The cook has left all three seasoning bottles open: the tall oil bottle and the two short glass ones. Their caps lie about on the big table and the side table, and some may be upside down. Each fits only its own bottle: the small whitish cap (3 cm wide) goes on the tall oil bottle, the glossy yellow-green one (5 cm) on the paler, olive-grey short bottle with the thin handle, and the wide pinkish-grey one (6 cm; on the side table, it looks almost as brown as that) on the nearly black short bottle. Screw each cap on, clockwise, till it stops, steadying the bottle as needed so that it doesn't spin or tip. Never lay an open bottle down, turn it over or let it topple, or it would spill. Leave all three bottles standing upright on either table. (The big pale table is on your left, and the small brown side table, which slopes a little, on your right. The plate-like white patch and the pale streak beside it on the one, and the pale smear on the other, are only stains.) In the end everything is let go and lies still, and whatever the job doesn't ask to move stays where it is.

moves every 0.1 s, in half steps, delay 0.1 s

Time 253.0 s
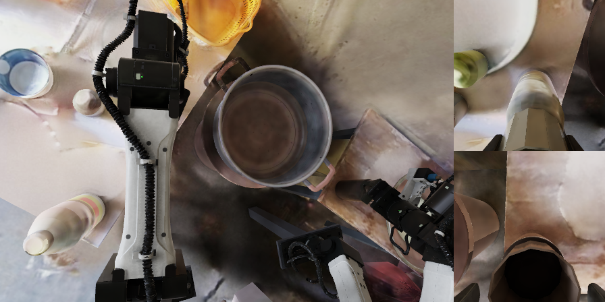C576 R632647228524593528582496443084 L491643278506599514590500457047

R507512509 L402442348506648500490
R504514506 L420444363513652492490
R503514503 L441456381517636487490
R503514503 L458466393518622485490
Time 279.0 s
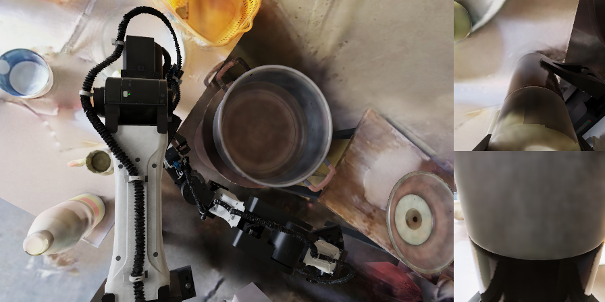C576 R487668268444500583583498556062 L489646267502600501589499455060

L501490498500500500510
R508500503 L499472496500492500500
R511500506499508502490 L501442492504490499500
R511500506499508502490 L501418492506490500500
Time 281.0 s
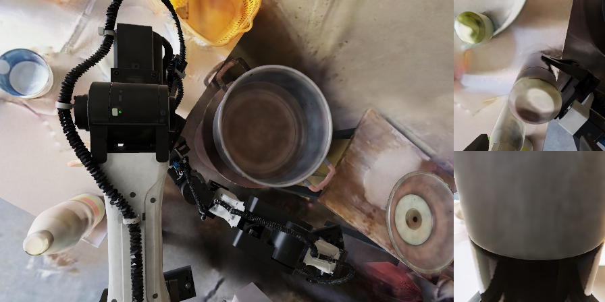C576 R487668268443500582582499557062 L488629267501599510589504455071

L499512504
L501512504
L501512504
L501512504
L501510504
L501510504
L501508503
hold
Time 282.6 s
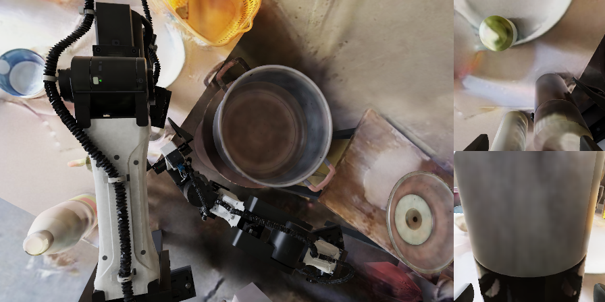C576 R488665267443495582582502557093 L481636279500599515599502486071

R538482441490500488500 L444560595521454495511
R538474431489502490500 L467564562508474496511
R523484423489490490500 L485550537505486498507
R512500419488478485500 L489532526506492500500
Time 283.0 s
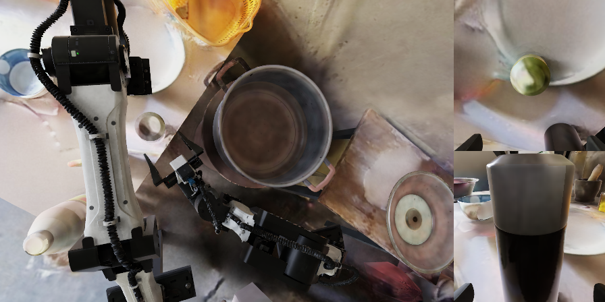C576 R494663258441501581581500559093 L473649292499598519600499510081

R477510415492466487500 L489510519510494502500
R446512408493456489500 L491498514508494501500
R426510410495452490500 L491486514510494502500
R428510417495454490500 L491478512510496502500
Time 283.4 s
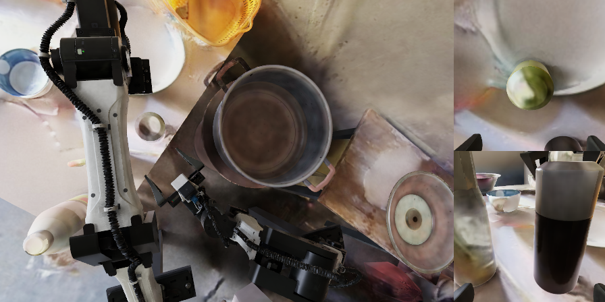C576 R492662246431504572572500569093 L473654293499598519599499511081

R443510439495464490500 L492480510508496501500
R454512456496472488500 L491480507508496501500
R468518471495480485500 L492480505506496500500
R476520479495486485500 L492482504506496500500
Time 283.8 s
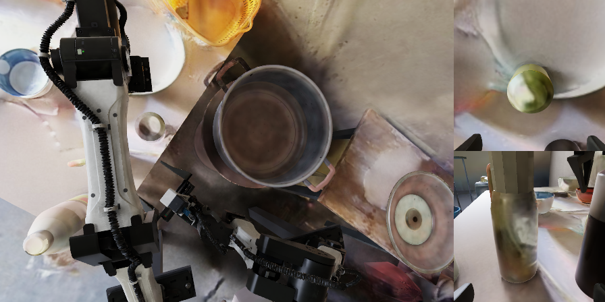C576 R486661238421502561561501579093 L472654294499598520599499512081

R482522485495490485500 L495482502
R484520486495492485500 L497484501
R485520488495492485500 L500484500
R485520488495494485500 L500484500
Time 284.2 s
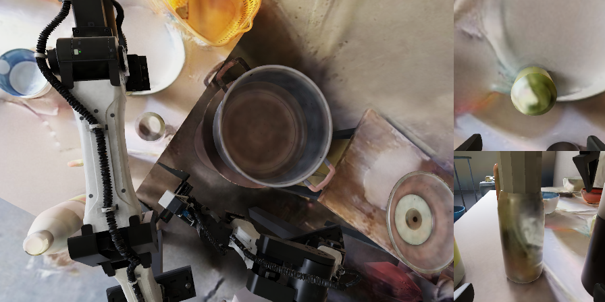C576 R485661237419503559559501581093 L471654294498598521599499514081

R487518489495494485500 L503490499
R492516493496496488500 L501496498
R497518497497498490500
R500520500497500490500 L503504499
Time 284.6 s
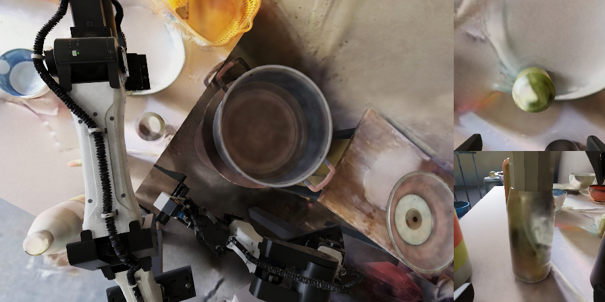C576 R483662235418506556557500582093 L471651294498597523599499514081

R502516501498500493500 L501504498
R502510501 L501504498
hold
hold
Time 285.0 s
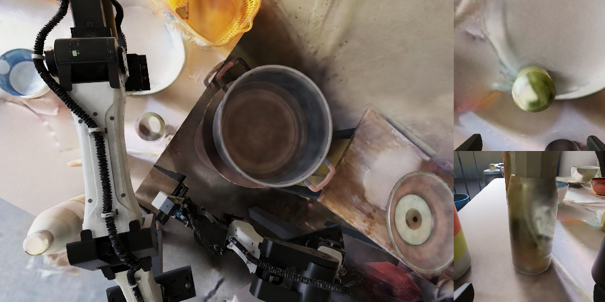C576 R483664235418510556556499583093 L472652294498597523599499514081

hold
R480504514501502503500 L500518506
R459508526503502503500 L498534510497502501500
R436514543504502506500 L499554515496502501500
R430542551 L498572518494502500500
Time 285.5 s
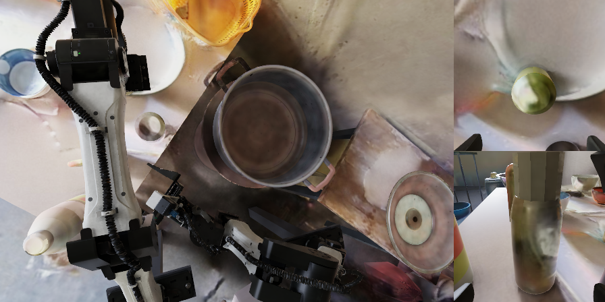C576 R477659237417503556556501583093 L471653295498597523599499514081

R436564553501500492500 L498592518490502498500
R442564560502502490500 L498612516485502499500
R456560550502502490500 L498612510484502498500
R467558539500502487500 L499596508487502500500
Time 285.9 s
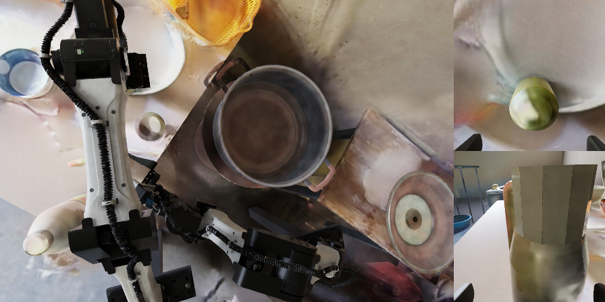C576 R465658244417497556556503583093 L471659297498597522599499514081

R487560523499500485500 L499568508492502499500
R499560515499500485500 L501554504492502499500
R509560512499502485500 L500552500492502499500
R509558512501502485500 L500552500490502498500
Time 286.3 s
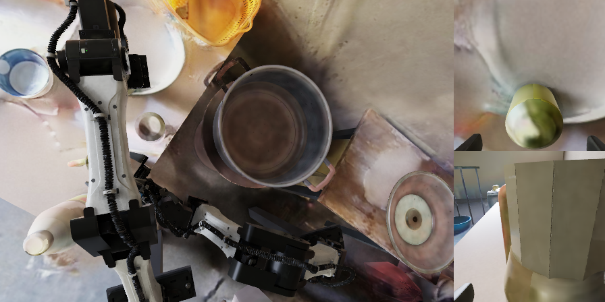C576 R461659246417497555555503583093 L471663298498598522599499514081

R509556512500502487500 L500552500490502498500
R509556512500502487500 L501552498490502498500
R509548512500502489500 L501542498492500499500
R505526508500502494500 L500522500
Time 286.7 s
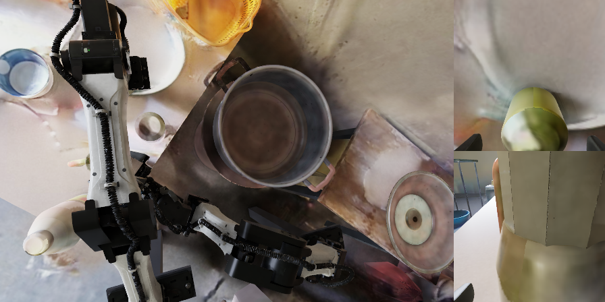C576 R461664247417501556556501583093 L471668298499598518599499514081

R501504503
R498494499 L501494504
R498494499 L501494504
R498494499 L499496502
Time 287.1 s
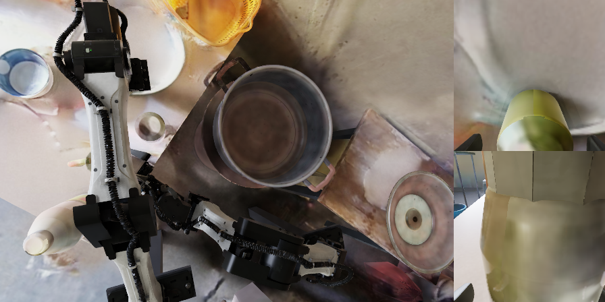C576 R462666248417503556556499583093 L471669298499598518599499514081

R501496498
hold
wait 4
R502496501499500502460 L501504498497500501460
R504496506499500502460 L501504498497500501460
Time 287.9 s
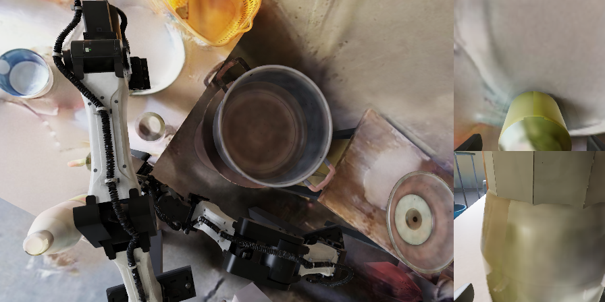C576 R462666248417503556556499583084 L471669298499598518599499514073

R504498506500500500460 L501504498497500501460
R503498503500500500460 L501504498497502501460
R503498503500500500460 L501504498497500501460
R503498503499500502460 L501502498497500501460
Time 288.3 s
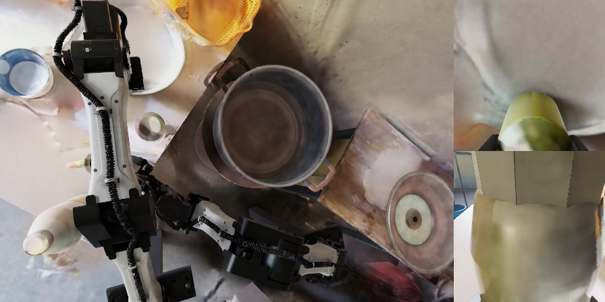C576 R462666248417503556556499583061 L471669298499598518599499514053

R503498503 L501474498502486501490
R503496503 L500446500504472499490
R503498503 L499392497516446497490
R503498503 L498344493527426495490
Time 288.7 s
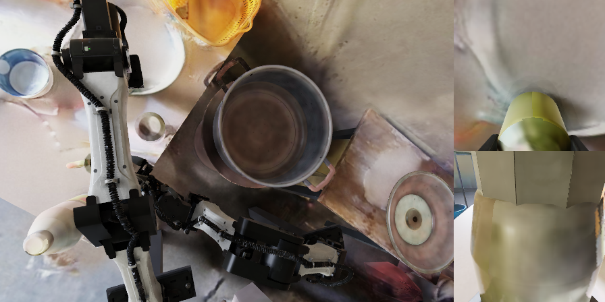C576 R462666248417503556556499583061 L470666299497598520598499521053

R503498503 L499322461524412492490
R503498503 L500290436525404490490
R503498503 L499288404520400490490
R504498501 L497304378517398489490
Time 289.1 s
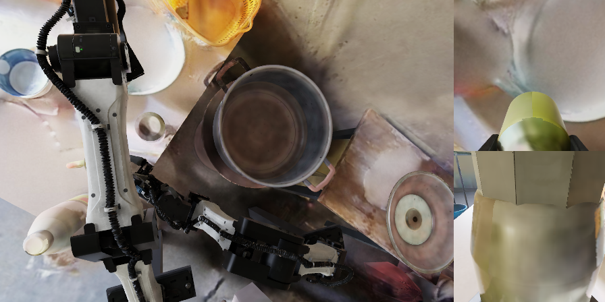C576 R462666248417503556556499583061 L469648296491596525582493556053

R504498501 L495336349510398489490
R504498501 L495366330505398487490
L494406321500400487490
L492434323502402490490
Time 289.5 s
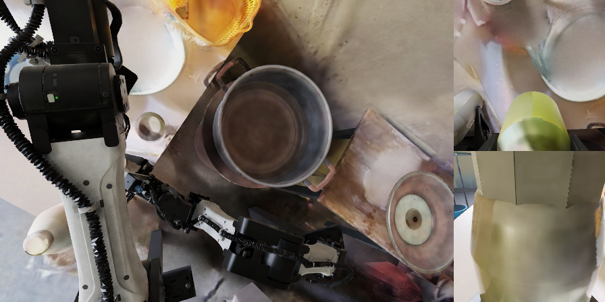C576 R462666248417503556556499583061 L469624277485595526547484587053

L492470340496414492490
L490490362495424496490
L487498400496440499490
L488502421496454501490
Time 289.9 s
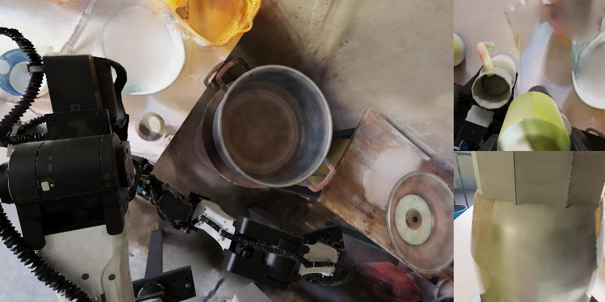C576 R462666248417502556556500583061 L469620256481597516510486599053

L490494445499470502490
L492486457501480503490
L491480465503488503490
L491478467503492503490
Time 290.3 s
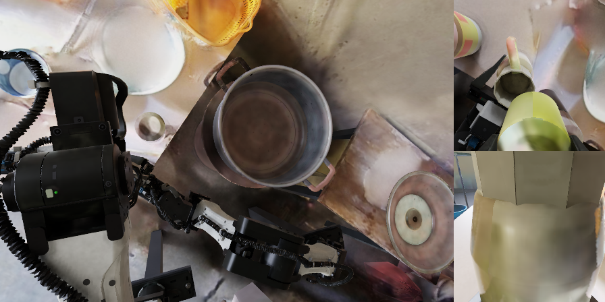C576 R462666248417502556556500583061 L469623252481598511497488599053

L493478468502492505490
L493480468502494505490
L495480473503496503490
L496488482
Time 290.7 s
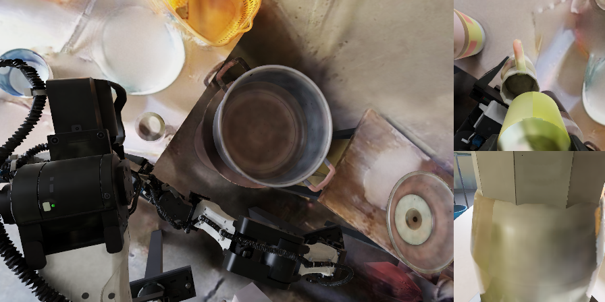C576 R462666248417502556556500583061 L468621249479597512494487599053

L497498490
L499506496
L501506498
L500504500
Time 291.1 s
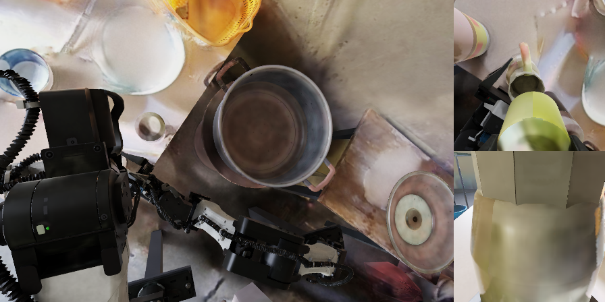C576 R462666248417502556556500583061 L468619247479597512493486599053

hold
L501504503
L501504503
L501504503
L501504503
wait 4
L490504498498498499490
L481506495497494501490
L478514496494494500490
L480522497492494499490
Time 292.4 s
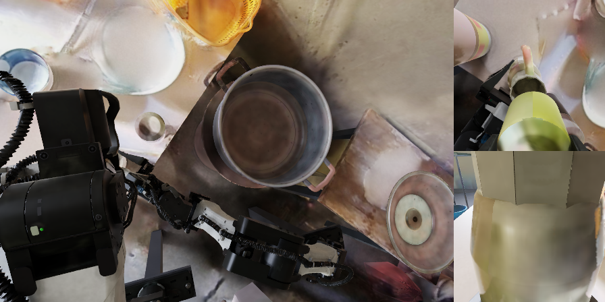C576 R462666248417502556556500583061 L466620247478597512492486599053

L487528500488496498490
L493532502488498498490
L497534503488500498490
L499534504488500498490
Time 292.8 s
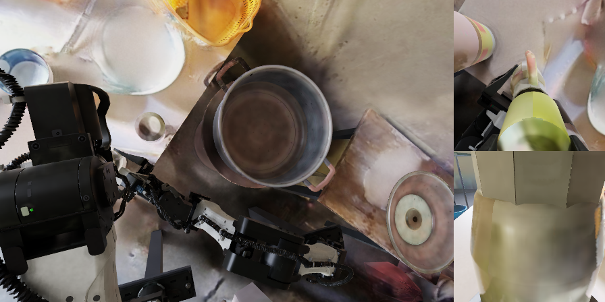C576 R462666248417502556556500583061 L464623247479598507489491599053

L498532506489500496490
L496530505489498494490
L497532503491498495490
L499534502495498496490
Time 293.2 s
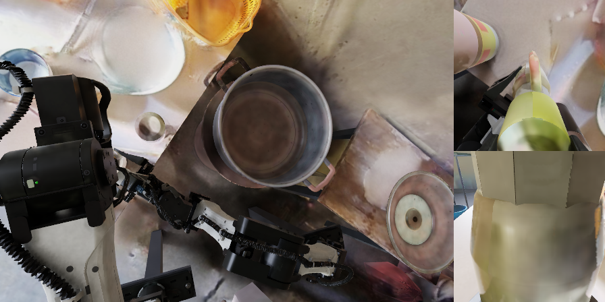C576 R462666248417502556556500583061 L464628247480598501489497599053

L499538502
L499540502
L500536500
L500532500
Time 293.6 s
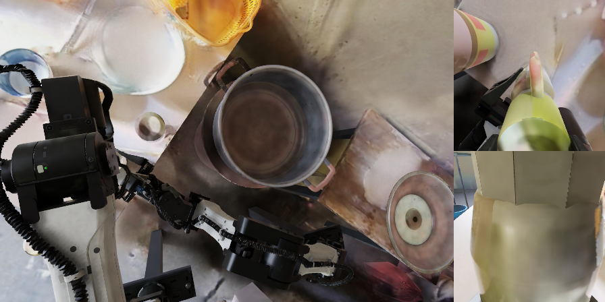C576 R462666248417502556556500583061 L464634247481598499489499599053

L500530500
L500528500
L500514500
L501508498
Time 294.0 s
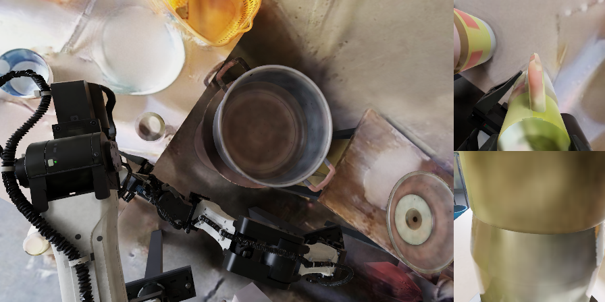C576 R462666248417502556556500583061 L464639248481598499489499599053

L500508500
L500508500
L500508500
L500508500
L500508500
L500508500
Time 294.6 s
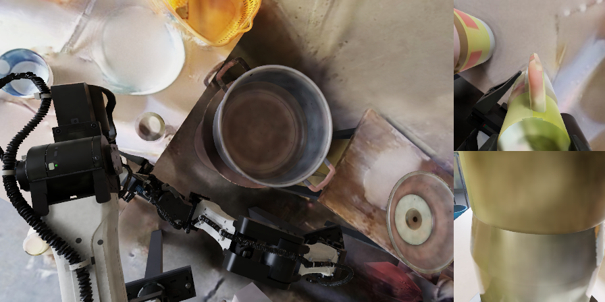C576 R462666248417502556556500583061 L464639247481598499489498599053

L500508500
L500508500
L500508500
L500508500
L500508500
L500508500
L500508500
L500508500499532497490
L500508500499562497490
L501508503499588497490
L501508504498602499490
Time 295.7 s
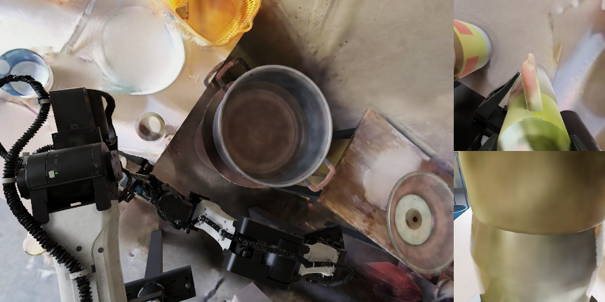C576 R462666248417502556556499583061 L464639247481598503503497600053

L502508505496610499490
L502508505496614499490
L502508505496616499490
L502508505498618499490
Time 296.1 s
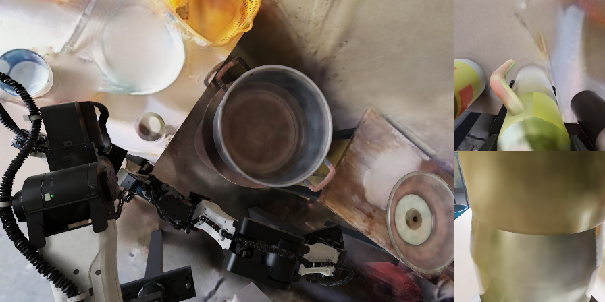C576 R462666248417502555555499583061 L464639248484598512550497587053

L505506504498618499490
L505506504498618499490
L505506504498620499490
L506506502498622499490
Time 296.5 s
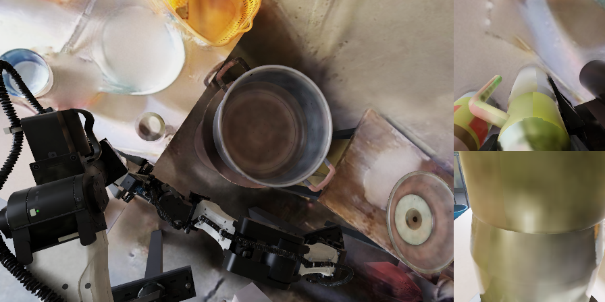C576 R462666248417502555555499583061 L464639248492598518586498550053

L506506502500592500490
L506506502499570502490
L506506502499558504490
L506506500499550504490
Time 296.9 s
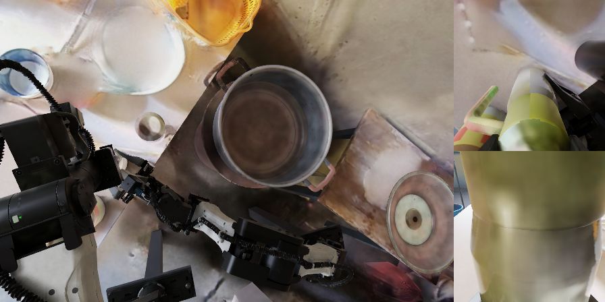C576 R462666248418502558558498582061 L464639248499598520596496526053

L506506500497542503490
L506506500497536503490
L504506499497532503490
L504506499497528503490
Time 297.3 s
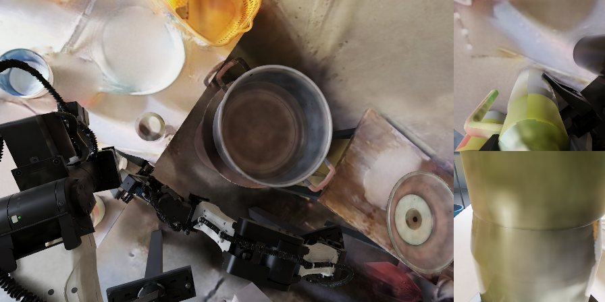C576 R462666248418502558557499582061 L464639248500598521598497518052

L505506498497524501490
L503506497496520501490
L504506495496518501490
L502506494495516502490
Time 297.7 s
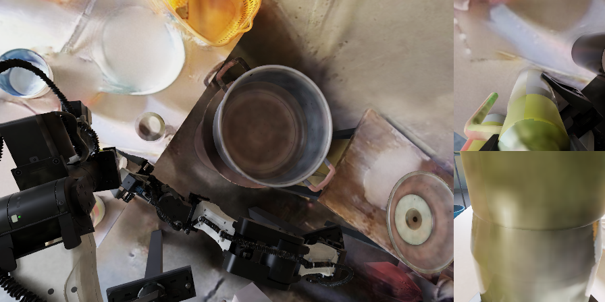C576 R462666248418502557557499582061 L464639249500598521599497514052

L502506494495516502490
L502506494495516502490
L504506495495528502490
L504506495495540502490
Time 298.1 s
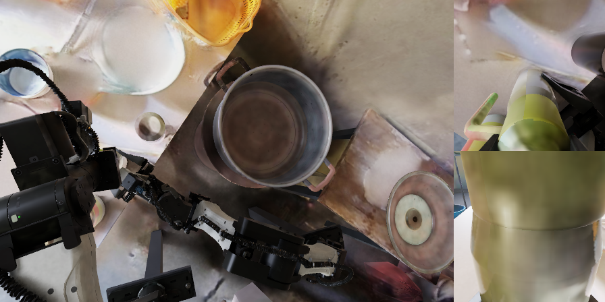C576 R462666248418502557557499582061 L464639249500598522599497513052

L504506495495558502490
L504506495497576503490
L505504493496570505490
L506506496496560505490
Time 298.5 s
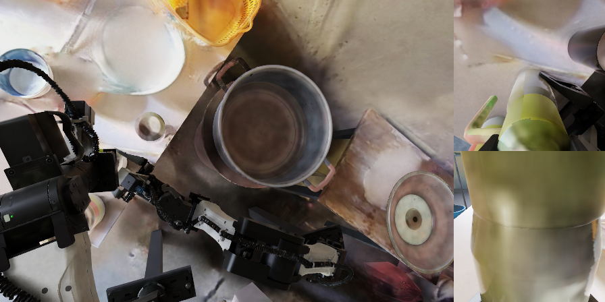C576 R462666248418502557557499582061 L464639249504598521600495503053

L505506498497550508490
L503506497498542506490
L501506498498536506490
L501504498498534506490
